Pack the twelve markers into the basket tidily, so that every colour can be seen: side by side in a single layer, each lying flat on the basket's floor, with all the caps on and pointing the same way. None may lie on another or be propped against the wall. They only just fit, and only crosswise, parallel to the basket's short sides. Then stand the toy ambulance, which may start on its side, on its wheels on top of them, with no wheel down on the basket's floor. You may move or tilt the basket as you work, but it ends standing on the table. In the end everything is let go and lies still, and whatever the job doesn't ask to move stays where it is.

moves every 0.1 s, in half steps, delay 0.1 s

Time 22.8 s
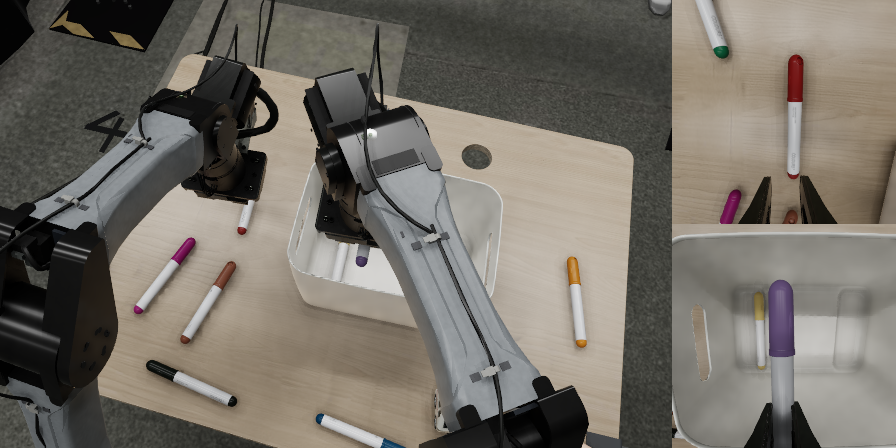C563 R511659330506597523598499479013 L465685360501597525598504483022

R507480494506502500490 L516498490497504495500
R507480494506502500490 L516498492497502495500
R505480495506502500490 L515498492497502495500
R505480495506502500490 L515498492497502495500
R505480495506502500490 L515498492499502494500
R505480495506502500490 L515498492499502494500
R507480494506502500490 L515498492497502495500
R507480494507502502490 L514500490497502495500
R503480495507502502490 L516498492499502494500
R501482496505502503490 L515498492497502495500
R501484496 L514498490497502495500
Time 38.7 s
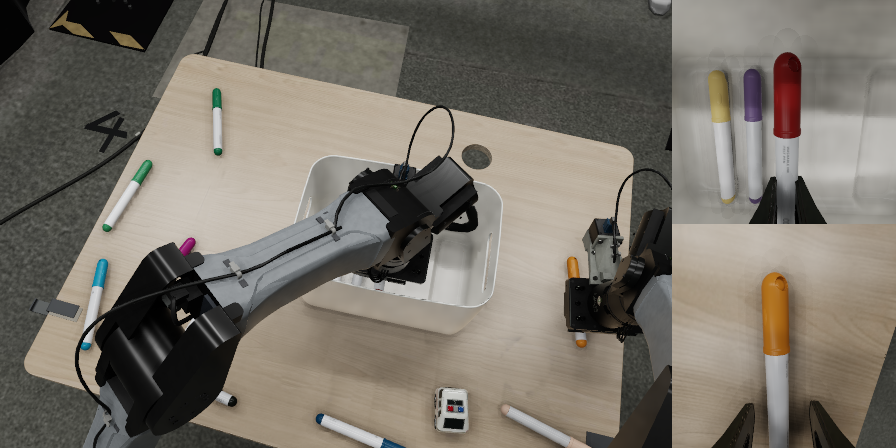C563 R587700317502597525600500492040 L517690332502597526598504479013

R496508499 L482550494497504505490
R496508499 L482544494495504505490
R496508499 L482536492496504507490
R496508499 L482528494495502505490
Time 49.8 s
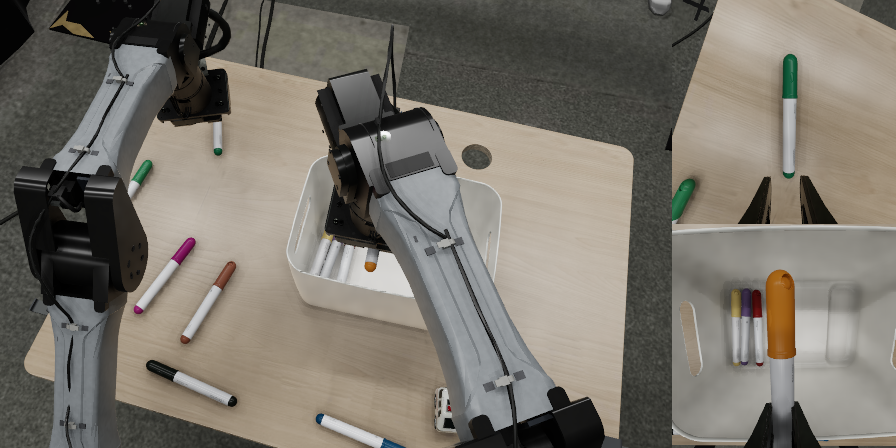C563 R513657329505597523597500477014 L451685395500594534599496511031

R488584509 L508570533500502500509
R486606503 L507574527
R488612501498500500490 L505556519
R487614499 L504542516
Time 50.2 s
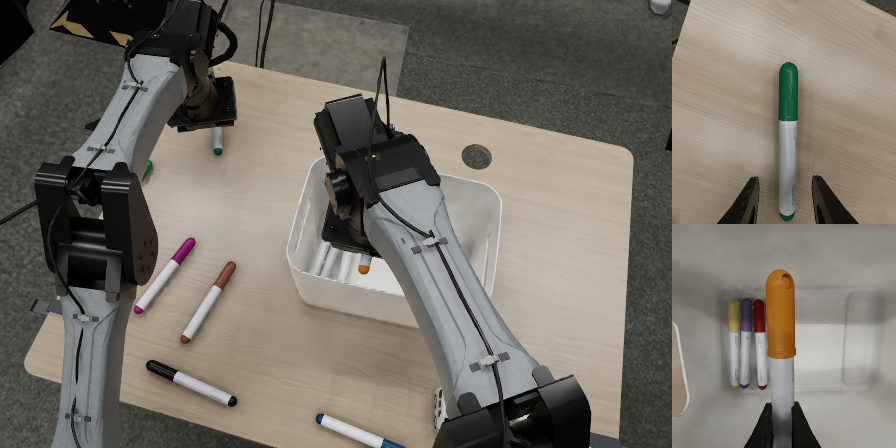C563 R512673333505596526597502476014 L451696399500594534599496511039

R492610492 L505534511
R493604487493500498490 L504532507
R494596485491500498490 L503524505
R494592483491500496490 L502520501
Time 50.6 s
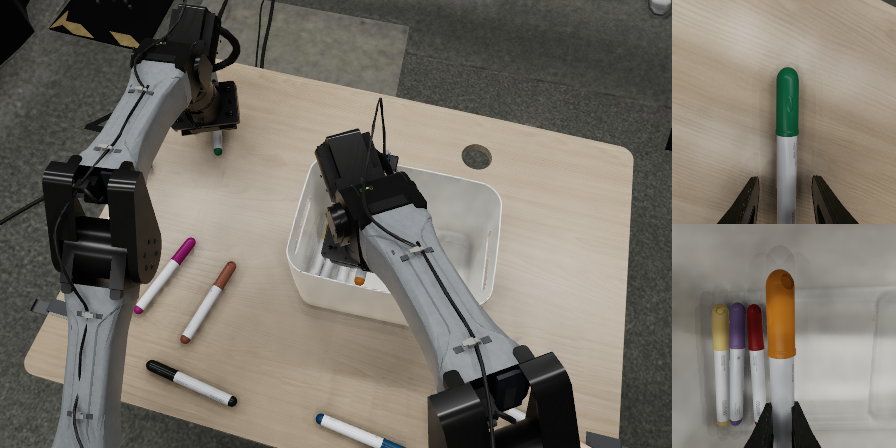C563 R511686334504596528597503475014 L452698400500594535599495511039

R493578481491498496490 L504520499
R493566481491498496490 L502520500
R494550483491498498490 L502520500
R492540484493496498490 L501520498
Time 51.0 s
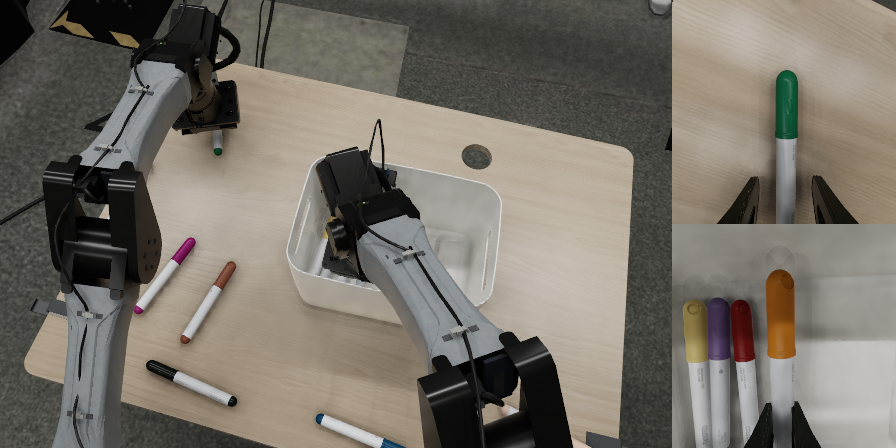C563 R512692334505596527597502475014 L452698401500593535599495511039

R492536484493496498490 L504520499
R492534484493496498490 L503520497
R492532484493496498490 L504520499
R492532484493496498490 L503520497
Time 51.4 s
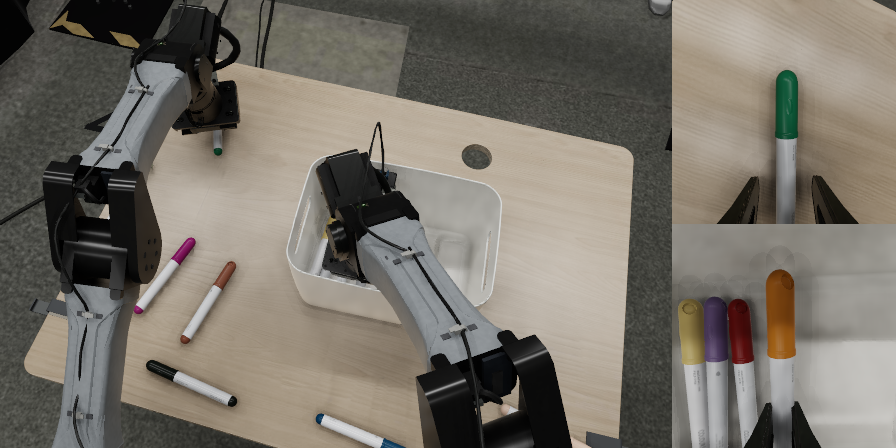C563 R512693334505596527597502475014 L452698401500593535599495511039

R492532484493496498490 L502520500
R492532485493496498490 L501520498
R492530485493496498490 L501520498
R493526487493498498490 L503520497
R495522489493498498490 L503520497
R495522489493498498490 L503520497
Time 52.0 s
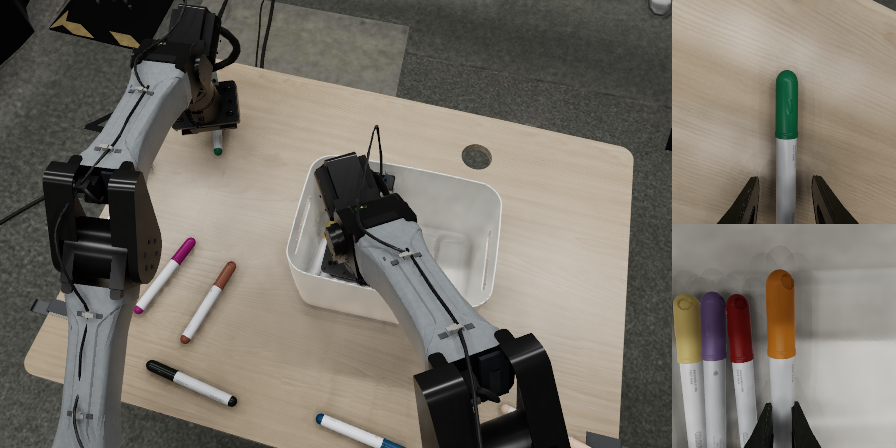C563 R511694333505596527597502475014 L452698401500593536599495511039

R495522489494498500490 L501520498
R495520489 L501520498
R495520489 L501520498
R495520489 L501516498
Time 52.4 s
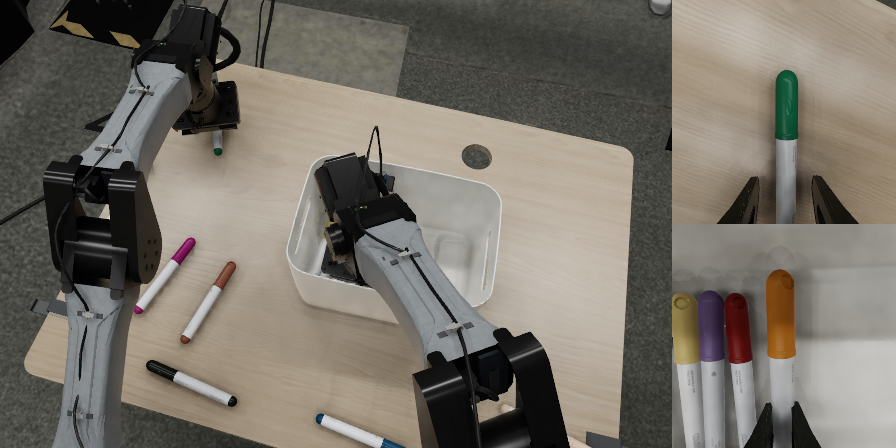C563 R511694333505596527597502475014 L452699401500594535599496511039

R495518489 L501516498
R495518489 L501514498
R495518489 L501516498
R495518489 L503516497
R495518489 L501516498
R495518489 L501516498
R495518489 L501516498
R494514491 L501516498
R495510495 L501516498
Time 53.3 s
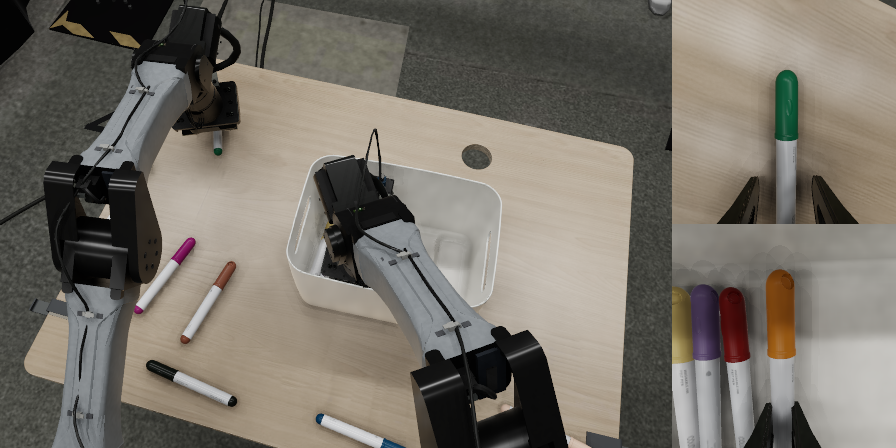C563 R511696333505597525597501475014 L452699401500594535599496511039

R495508495 L503524497496502499500
R497508495 L505528495494502500500
R495508495 L505522497
R495508495 L503518497
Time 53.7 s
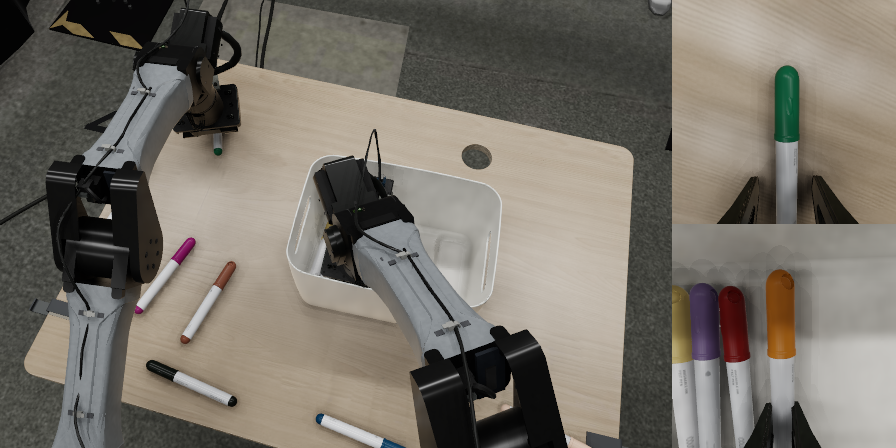C563 R511696333505597525597501475014 L452700400500594534599496510039

R497508495 L504518499
R497508495 L503518497
R495508495 L503514497
R497508495 L503510497
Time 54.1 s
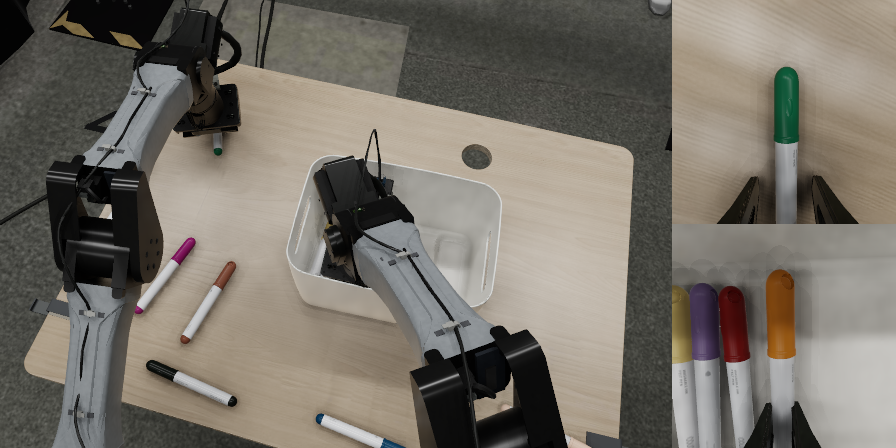C563 R511696333505597525597501475014 L452700400500594534599496510039

R497508495 L503510497
R497508495 L501510498
R497508495 L501510498
R495508495 L503510497
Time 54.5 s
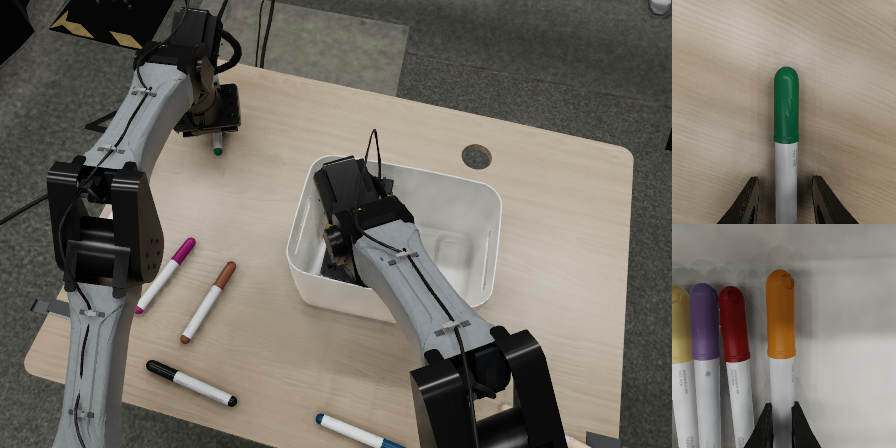C563 R511696332505597525597501475014 L452700400500594534599496510039

R495508495 L503510497
R495506497 L501510498
R497504497 L501510498
R497504497 L503510497
